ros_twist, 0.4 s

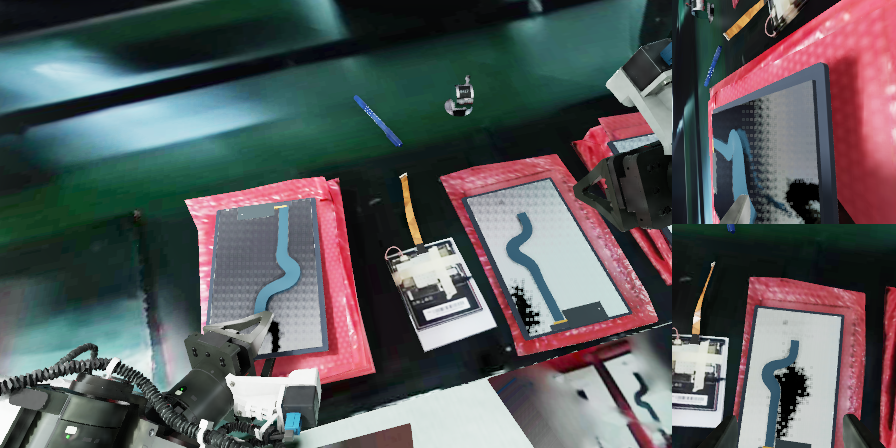R 315 -212 201, 47 29 -84, 50 -87 -2, 59. L 124 143 87, 77 -29 -57, -62 -13 -78, 42. Camera 40 2 564, 45 15 -88, 17 -98 -8

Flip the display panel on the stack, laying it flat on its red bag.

right_twist: {linear: {x: 0.000, y: 0.000, z: 0.000}, angular: {x: 0.00, y: 0.00, z: 0.00}}
right_gripper: {position: 0.060}
left_twist: {linear: {x: -0.030, y: -0.012, z: -0.016}, angular: {x: -0.11, y: 0.35, z: -0.01}}
left_gripper: {position: 0.042}
